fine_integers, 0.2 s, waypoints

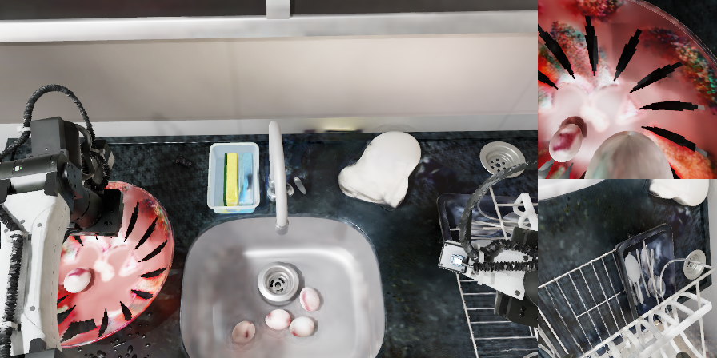R 276 -283 312, 47 -3 -88, 85 -26 46, 56. L 418 288 169, 23 -2 -97, -5 -100 1, 39. Camera 77 19 912, 49 0 -87, -2 -100 -1
27585,-28265,31248,22071,16822,5247,5572,41797,28839,16922,31010,-782,3582,3903

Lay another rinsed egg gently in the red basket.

27567,-28265,31272,22087,16806,5245,5600,41716,31418,15517,30944,-988,3858,3436
